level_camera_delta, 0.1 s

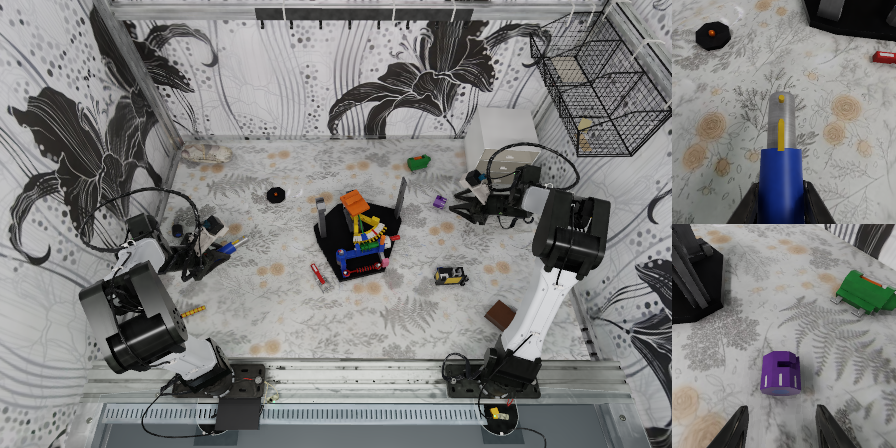R 338 860 588, -75 51 42, 49 0 87, 47. L -292 819 410, 54 71 45, 63 1 -78, 26. Camera 903, -1 86 52, 100 1 0

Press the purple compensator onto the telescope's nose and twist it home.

R498502499499500500501 L500500500500500500474
